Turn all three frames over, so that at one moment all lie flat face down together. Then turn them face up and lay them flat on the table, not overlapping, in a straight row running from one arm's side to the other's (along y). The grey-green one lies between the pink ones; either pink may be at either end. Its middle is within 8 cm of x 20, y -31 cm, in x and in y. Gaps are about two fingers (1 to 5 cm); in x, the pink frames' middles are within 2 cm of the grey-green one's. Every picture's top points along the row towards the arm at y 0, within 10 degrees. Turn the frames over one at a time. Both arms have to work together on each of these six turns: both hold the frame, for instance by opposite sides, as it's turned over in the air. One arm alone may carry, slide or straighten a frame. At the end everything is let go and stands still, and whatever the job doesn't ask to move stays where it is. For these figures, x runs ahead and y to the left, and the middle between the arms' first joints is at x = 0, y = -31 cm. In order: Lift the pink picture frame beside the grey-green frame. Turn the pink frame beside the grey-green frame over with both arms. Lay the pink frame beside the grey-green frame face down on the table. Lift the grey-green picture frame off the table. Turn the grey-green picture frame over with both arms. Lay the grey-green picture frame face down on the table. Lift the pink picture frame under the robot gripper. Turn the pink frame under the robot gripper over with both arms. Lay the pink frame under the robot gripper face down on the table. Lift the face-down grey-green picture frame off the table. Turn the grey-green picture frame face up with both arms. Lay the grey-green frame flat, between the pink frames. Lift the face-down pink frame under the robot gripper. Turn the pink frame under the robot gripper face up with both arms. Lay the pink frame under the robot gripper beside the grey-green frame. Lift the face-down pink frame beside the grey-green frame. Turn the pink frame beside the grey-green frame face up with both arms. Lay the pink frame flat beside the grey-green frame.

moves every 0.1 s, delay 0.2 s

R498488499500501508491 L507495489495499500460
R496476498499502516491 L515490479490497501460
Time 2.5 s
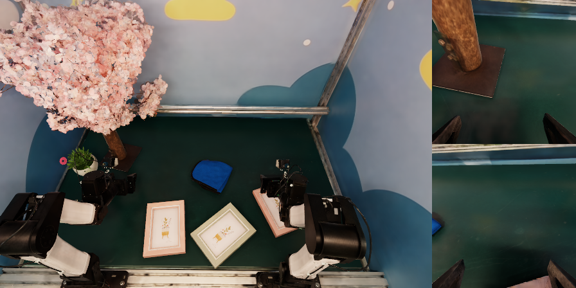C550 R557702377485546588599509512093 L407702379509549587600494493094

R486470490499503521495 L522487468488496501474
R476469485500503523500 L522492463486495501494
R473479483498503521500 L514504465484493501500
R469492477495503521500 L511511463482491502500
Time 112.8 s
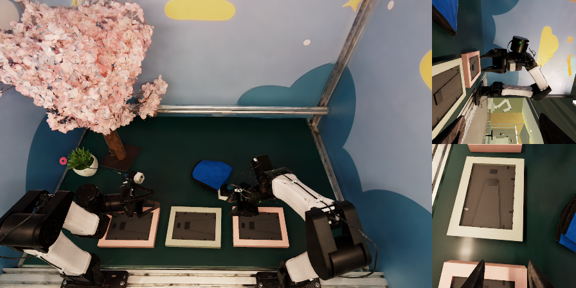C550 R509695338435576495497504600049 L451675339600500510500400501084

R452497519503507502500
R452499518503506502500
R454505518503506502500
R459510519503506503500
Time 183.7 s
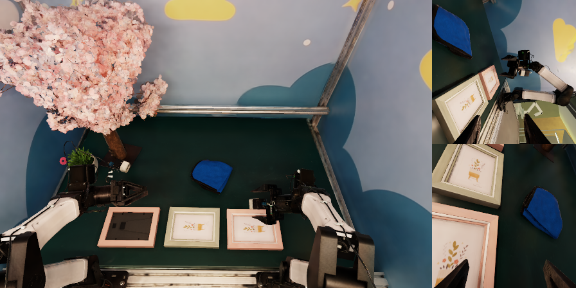C550 R533692341425560528499456590084 L442672344597517519522407471049

R482480505531496508500 L477525487530525524500
R480480504531494508500 L479524487529527523500
R480479504531493508500 L480522487527528521500
R480479504531491507500 L483521486525528519500
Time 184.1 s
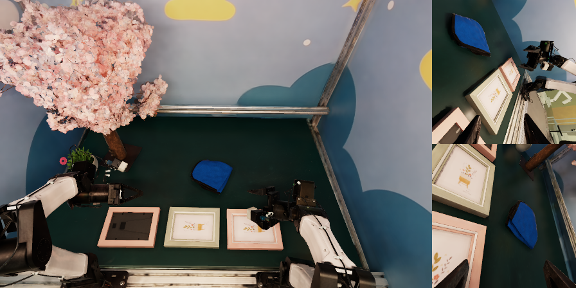C550 R528689340422547541499433574084 L436679345594532515535421450049

R480478503531490507500 L485518487521526516500
R480476502531487506500 L487518489519524514500
R480476500531485506500 L486518493517522513500
R480476498530483506500 L487519495517521512500
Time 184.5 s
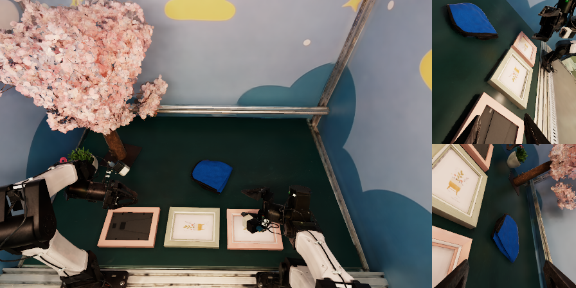C550 R523686340416531545498416555084 L430686344588548503533444424049

R480478496529482506500 L487519496517520512500
R481479494529480506500 L489521497517519511500
R483478493530479507500 L490522499518519511500
R487480492529479507500 L493523499517518511500
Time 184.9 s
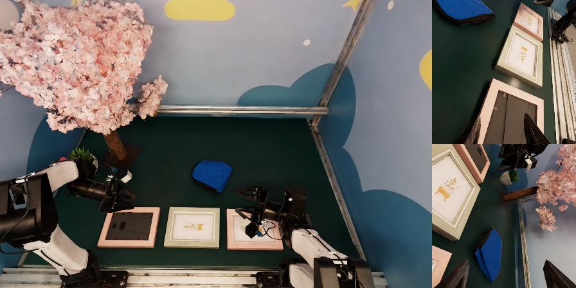C550 R517682341409518537496406535084 L426692343581559497523464410049

R490482492527481507500 L497522497514516509500
R493482492525483506500 L499519495512513508500
R495482493521487504500 L501512495507510505500
R496483494517492502500 L501509496507508504500
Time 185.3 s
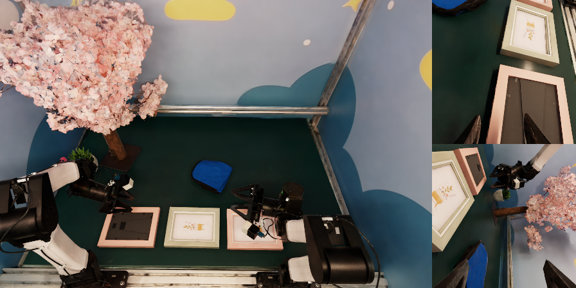C550 R513681340402506521498401517084 L423700344573569497511485402049

R497486494513495501500 L502507497507508504500
R498492495508497501500 L503508495507508504500
R499494497506498501500 L503507496507508504500
R499496497505499501500 L503506496508507504500
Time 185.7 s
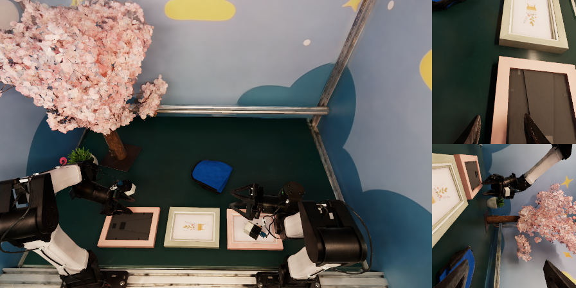C550 R512677340401502515499400506084 L423704344569572498505492400049

R499498498503499500500 L503503497506506503500
L503501496503504501500
L503499497501503500500
L503498496
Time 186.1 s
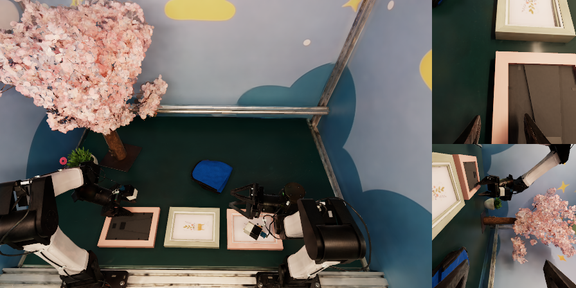C550 R512676339401501514499400502084 L423706344566575500501499400049

L503498495
L504498494
L504498494
L503498494
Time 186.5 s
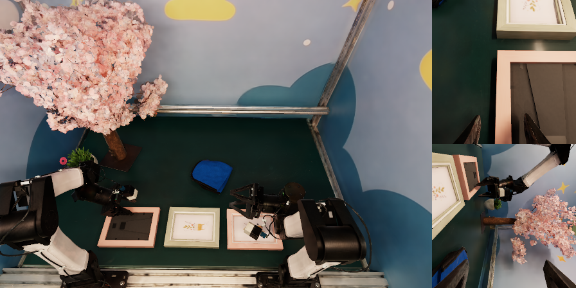C550 R512676339401501514499400502084 L422706345566575501500501400049

L502498495
L501498497
L501499498
hold
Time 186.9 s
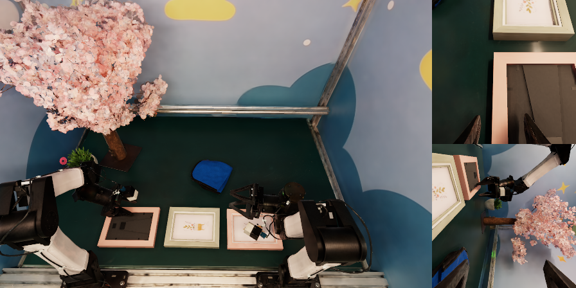C550 R512676339401501514499400502084 L423705343566575499499500400049

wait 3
L500504503
L500507506500499500500
L500510506
L499513505
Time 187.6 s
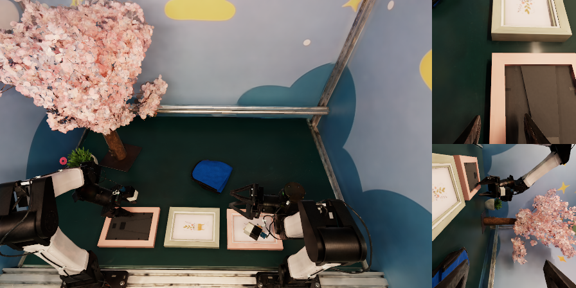C550 R512676339401501514499400502084 L423705343566575499499500400049

L498516504
L497516503
L497516504
L496515504
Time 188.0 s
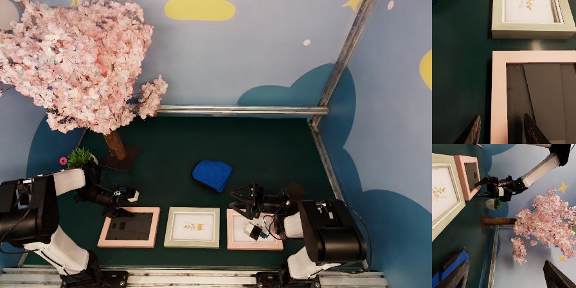C550 R512676339401501514499400502084 L423708343566575499499499400049

L497512504500499500460
L497512504500499500460
L495512505501499502470
L495512504501499502481
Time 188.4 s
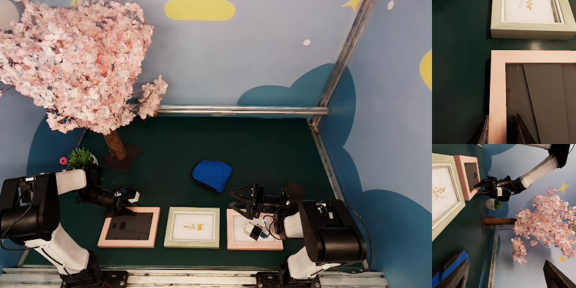C550 R512676339401501514499400502084 L424709343568574498499499400021

L495512504501499502480
L495512504501500502480
L496497504
L497482504
L499468504
L499466504
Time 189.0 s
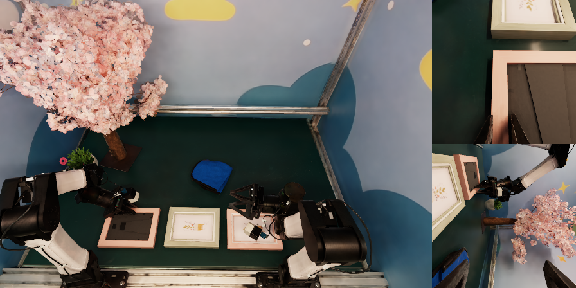C550 R512676339401501514499400502084 L424709343567574498499499400021

L501461499
L504460490496498499490
L505458486495498499490
L512455485496498499490
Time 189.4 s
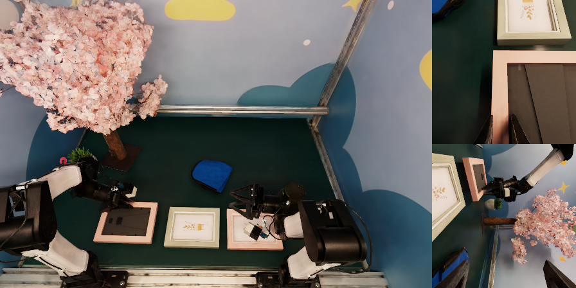C550 R512676339401501514499400502084 L423698344566576501498503400021

L517456484496498499490
L521458483495498498490
L527464492495497498490
L534470502495496498490
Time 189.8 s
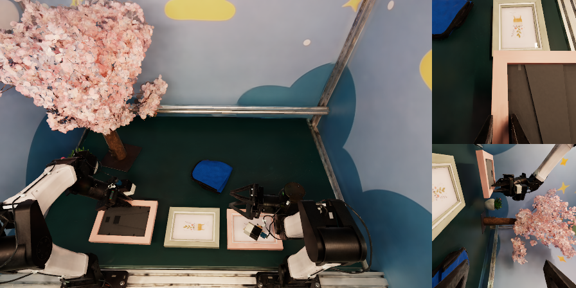C550 R512676339401501514499400502084 L427687340565576501496504400021

L539474509495495498490
L528480511497494498490
L528480518499493498490
L531480522500493498490
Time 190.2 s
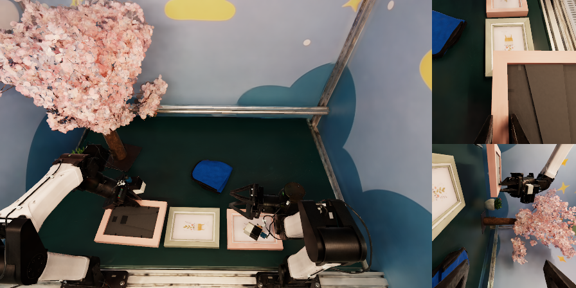C550 R512676339401501514499400502084 L437680337565576495493500400021

L539477525502495498490
L531482523501495497490
L530485525501494498490
L533485526500494498490
